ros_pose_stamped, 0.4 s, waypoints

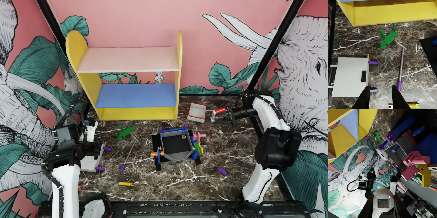R 350 -205 247, 4 89 -45, -61 -34 -71, 27. L 238 335 222, 64 -7 -77, -11 -99 1, 31. Camera -112 36 878, 64 0 -77, -1 -100 0
right_pose: {position: {x: 0.3500, y: -0.2051, z: 0.2467}, orientation: {x: -0.803, y: 0.286, z: 0.155, w: 0.499}}
right_gripper: {position: 0.0267}
left_pose: {position: {x: 0.2379, y: 0.3349, z: 0.2216}, orientation: {x: 0.939, y: -0.049, z: 0.340, w: 0.021}}
left_gripper: {position: 0.0306}

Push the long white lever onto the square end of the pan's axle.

right_pose: {position: {x: 0.3172, y: -0.2281, z: 0.1454}, orientation: {x: -0.685, y: 0.462, z: 0.354, w: 0.438}}
right_gripper: {position: 0.0000}
left_pose: {position: {x: 0.2379, y: 0.3349, z: 0.2215}, orientation: {x: 0.939, y: -0.049, z: 0.339, w: 0.020}}
left_gripper: {position: 0.0303}
